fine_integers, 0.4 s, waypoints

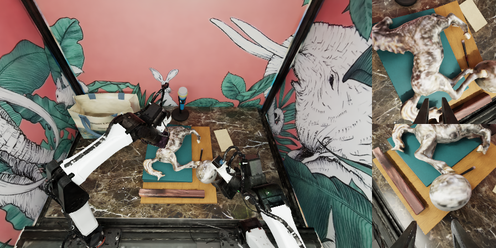R 178 -188 196, 45 54 -71, 76 -65 -1, 44. L 330 33 232, 35 -28 -89, -41 -90 12, 16. Camera -123 -61 900, 64 0 -77, 1 -100 1
17763,-18823,19578,-24001,-11083,-9749,4429,33010,3312,23225,28123,-5652,6043,1598

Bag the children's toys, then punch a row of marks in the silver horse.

17762,-18823,19576,-24001,-11083,-9748,4442,32314,5092,23887,27954,-6103,6033,1499
